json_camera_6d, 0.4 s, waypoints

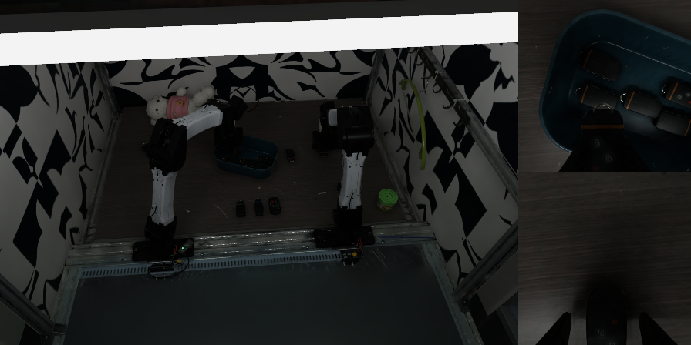R 262 -100 1571, 0 38 92, 100 -1 0, 59. L -107 -97 1443, 2 39 92, 100 -3 -1, 31. Camera 1138, 0 -66 -75
{"right": {"position": [0.262, -0.100, 1.571], "rotation": [-0.007, -0.923, 0.384, 1.000, -0.006, 0.003], "gripper": 0.059}, "left": {"position": [-0.107, -0.097, 1.443], "rotation": [-0.020, -0.921, 0.389, 0.999, -0.028, -0.015], "gripper": 0.031}}

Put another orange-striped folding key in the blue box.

{"right": {"position": [0.262, -0.100, 1.572], "rotation": [-0.010, -0.923, 0.384, 1.000, -0.008, 0.007], "gripper": 0.060}, "left": {"position": [-0.105, -0.091, 1.522], "rotation": [0.292, -0.895, 0.336, 0.950, 0.231, -0.208], "gripper": 0.000}}
